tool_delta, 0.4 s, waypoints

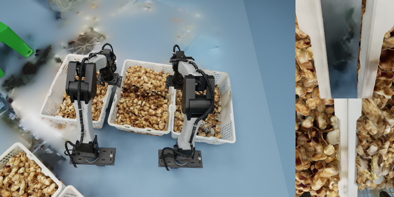R 174 822 523, 2 100 8, 99 0 -16, 70. L -194 880 581, 6 100 4, 99 -5 -13, 93. Camera 1075, 2 87 49, 100 -2 0

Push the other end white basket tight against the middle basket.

R500500500500500500499 L500501505500501503501
